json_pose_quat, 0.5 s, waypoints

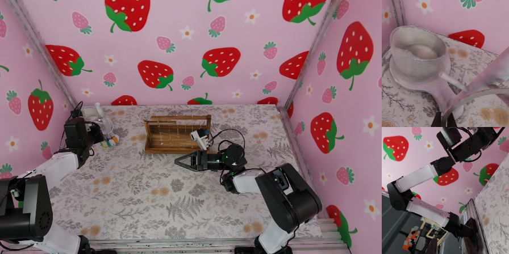R 259 -17 237, -2 99 10, 42 10 -90, 23. L 462 344 161, 86 13 -50, 26 -95 19, 6. Camera -120 -48 883, 63 -2 -78, -2 -100 0
{"right": {"position": [0.259, -0.017, 0.237], "rotation": [0.727, -0.652, -0.150, -0.154], "gripper": 0.023}, "left": {"position": [0.462, 0.344, 0.161], "rotation": [0.018, 0.851, 0.163, 0.499], "gripper": 0.006}}

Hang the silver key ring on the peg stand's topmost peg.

{"right": {"gripper": 0.024}, "left": {"position": [0.469, 0.344, 0.155], "rotation": [0.020, 0.847, 0.161, 0.507], "gripper": 0.001}}
